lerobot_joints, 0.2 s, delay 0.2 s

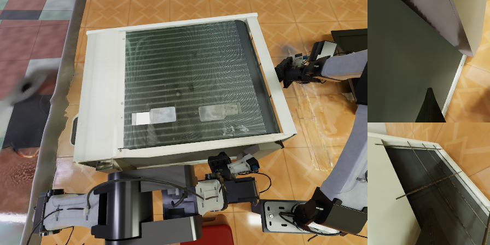R joints -15 146 89 -4 -44 40, 527 -326 253, 50 59 -64, -45 -45 -77, 0. L joints -82 144 76 1 -47 0, 183 -127 230, 76 -17 -63, -64 -38 -66, 0. Camera 54 0 887, 36 2 -93, 3 -100 -1
{"right_j1.pos": -14.6, "right_j2.pos": 146.0, "right_j3.pos": 88.6, "right_j4.pos": -4.5, "right_j5.pos": -43.8, "right_j6.pos": 39.8, "right_grip.pos": 0, "left_j1.pos": -82.1, "left_j2.pos": 143.8, "left_j3.pos": 76.2, "left_j4.pos": 1.5, "left_j5.pos": -46.6, "left_j6.pos": -0.1, "left_grip.pos": 0}

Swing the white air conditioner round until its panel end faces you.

{"right_j1.pos": -12.6, "right_j2.pos": 145.8, "right_j3.pos": 89.1, "right_j4.pos": -4.9, "right_j5.pos": -48.4, "right_j6.pos": 40.3, "right_grip.pos": 0, "left_j1.pos": -79.8, "left_j2.pos": 143.2, "left_j3.pos": 74.8, "left_j4.pos": 4.4, "left_j5.pos": -50.6, "left_j6.pos": 1.5, "left_grip.pos": 0}
